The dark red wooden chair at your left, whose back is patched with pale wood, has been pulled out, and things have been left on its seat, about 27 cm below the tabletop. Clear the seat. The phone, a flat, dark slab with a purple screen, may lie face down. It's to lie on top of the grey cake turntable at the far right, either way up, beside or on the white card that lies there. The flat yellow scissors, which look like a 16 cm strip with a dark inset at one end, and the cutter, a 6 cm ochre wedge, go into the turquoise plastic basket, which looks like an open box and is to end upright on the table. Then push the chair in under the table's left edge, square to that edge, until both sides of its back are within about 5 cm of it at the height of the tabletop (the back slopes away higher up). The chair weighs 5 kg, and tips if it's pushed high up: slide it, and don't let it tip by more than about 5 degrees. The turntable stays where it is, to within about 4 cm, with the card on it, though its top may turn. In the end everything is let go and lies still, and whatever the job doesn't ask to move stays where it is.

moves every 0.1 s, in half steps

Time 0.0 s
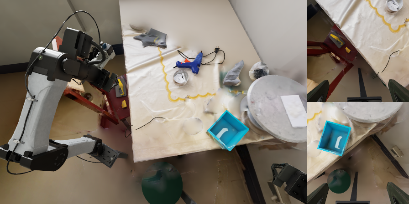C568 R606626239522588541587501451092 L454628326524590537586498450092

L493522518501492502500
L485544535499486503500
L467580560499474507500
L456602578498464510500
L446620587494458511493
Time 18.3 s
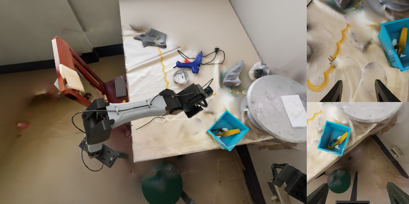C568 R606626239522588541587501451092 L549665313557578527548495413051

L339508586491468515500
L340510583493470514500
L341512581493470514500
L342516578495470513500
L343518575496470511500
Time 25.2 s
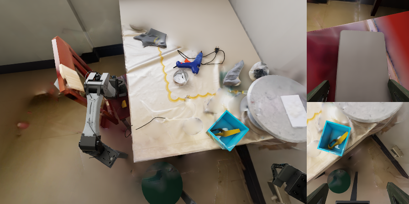C568 R606626239522588541587501451092 L429765388496578563598490519091

L526500504
L530500504501500502500
L521504504499498507500
L517506504499498512500
L514506503499498513500
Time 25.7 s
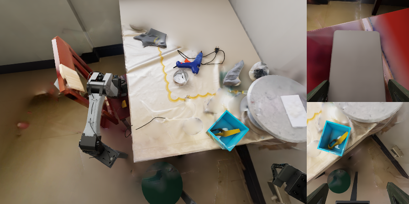C568 R606626239522588541587501451092 L432766388492578562598495520091

L512506501498500516500
L508506499499502512500
L504504498499502507500
L505502498500502504460
L505502498501502502460
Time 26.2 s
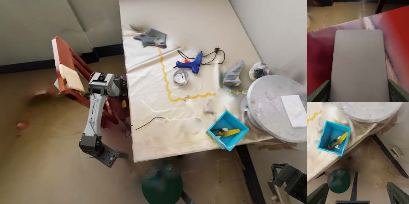C568 R606626239522588541587501451092 L432767388487578561598500521085

L508502499500504500460
L508502499500504500460
L508502499500502500460
L508502499
L506502499
L506502499
L506502499
L506502499
L506502499
L506500499
L506500499
L505502498
L505502498
L504502498
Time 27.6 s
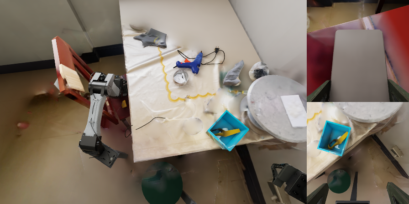C568 R606626239522588541587501451092 L432767388487578561598501520085

L504502498
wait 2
L499480494
L500456491500502500490
L494438466499502503490
L484420448499502507490
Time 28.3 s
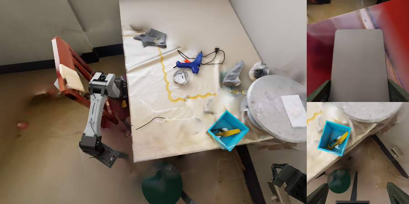C568 R606626239522588541587501451092 L434766382489580559598501517085

L464392468492496512490
L449364498488488518490
L440320544482484519490
L432290574480480520490
L448264590502488505490
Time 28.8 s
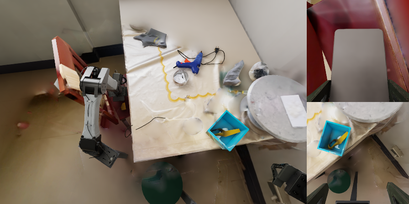C568 R606626239522588541587501451092 L432750371483594528598513514085

L461250596528496490490
L471252574536498482490
L483266556532502479490
L490280546527500486490
L492286547526498491490
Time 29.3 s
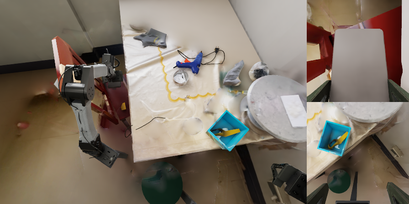C568 R606626239522588541587501451092 L433714379494594535599501513085

L507296547531494495490
L525302537534492498490
L559332505533488501490
L588362477532484503490
L600396450530480504490
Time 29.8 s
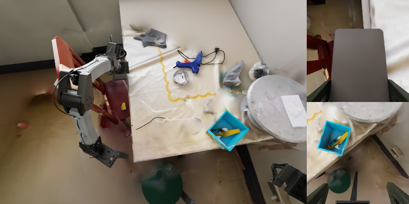C568 R606626239522588541587501451092 L450691379498590544600498509085

L594428426524474505490
L586446423522470506490
L582446429525468507490
L583440431528466505490
L582436433530466504490
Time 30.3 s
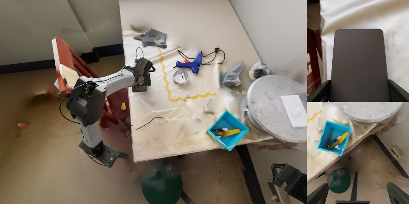C568 R606626239522588541587501451092 L480691358493588546599502510085

L584436437531464502490
L588434446533464501490
L600434463536464497490
L601446467536466497490
L586464473533466496490
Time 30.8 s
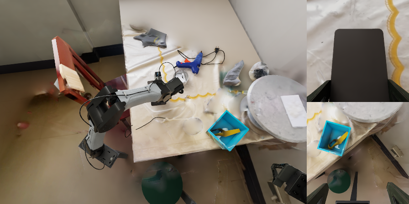C568 R606626239522588541587501451092 L507689338485585551598508517085

L573470483533468494490
L544488505532472493490
L520504522530476493490
L495516533526480495490
L487520541523482497490
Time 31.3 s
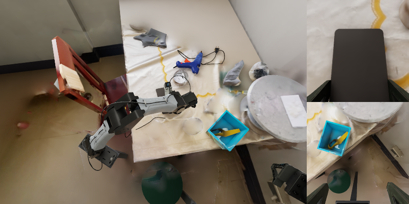C568 R606626239522588541587501451092 L519698332483582555597504524085

L476510539522486499490
L465508535517488504490
L463504529514488507490
L463500525510490509490
L465498524510490507490
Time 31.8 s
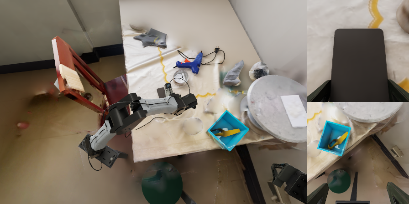C568 R606626239522588541587501451092 L520700333484580558597500526085

L465498524508490508490
L465498524508490508490
L465498524508490508490
L464498522508490508490
L466498522508492508490
L468498521508492508490
L468498521508492508490
L468498521508492508490
L468498521508492508490
L468498521508492508490
L468498521508492508490
L468498521508494508490
L468498521506494508490
L468498521506494508490
L468498521506494508490
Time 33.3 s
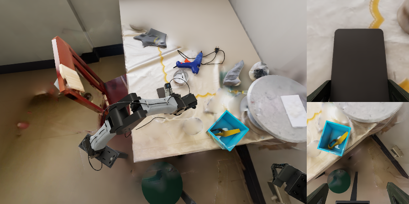C568 R606626239522588541587501451092 L520700333484579559596500527085

R480510520503494501500 L484500509503496503514
R462520538503488501500 L500500500500500500509
R433536566503482503500 L498500501500500500508
R413544582506480504500
R400550590507480506500 L502472499
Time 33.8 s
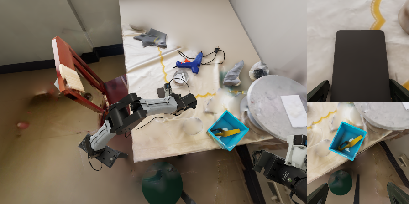C568 R594632253514587547594503466092 L519700333483579559596500527092

R398554591507480506500 L502444499
R397556593505480507500 L499420503
R400564596503480507500 L499398507500502491500
R399572599501480508500 L471400519502504484500
R399574599501480506500 L441404530500506480500
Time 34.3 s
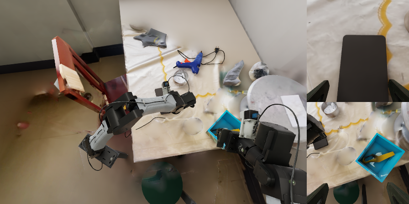C568 R571642276500583556599508488092 L513694333480579557596505527092

R398572597501478506500 L393422536497508484494
R398572597500476504500 L365446535493512488494
R398572597500474504500 L352460530488516492492
R396566602502472505500 L351462528488520492495
R393554610507472506500 L357462528490524491494
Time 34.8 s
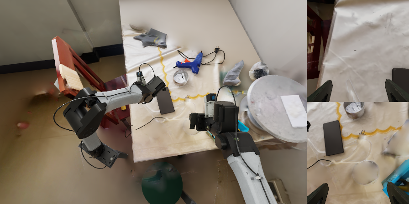C568 R551659298488582556599510506092 L480688342483583554596500530081

R390544612510470507500 L359464527490528491500
R391552611510472507500 L361468526488530492494
R398562610509472505500 L363474527490532491495
R410574603507478506500 L382500525490532491495
R418580597504480505500 L399522523490534491500
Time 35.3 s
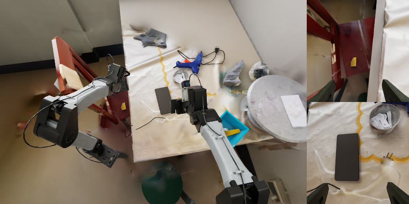C568 R532674321477579557597512522092 L445688349487587547596499527073

R435572581503486503500 L433566512486532493500
R447562569503490503500 L459604507482530495500
R461542550505494502500 L486644493476526495500
R469526540506496504500 L495656489478520494500
R478510525503496503500 L503654492482516495500
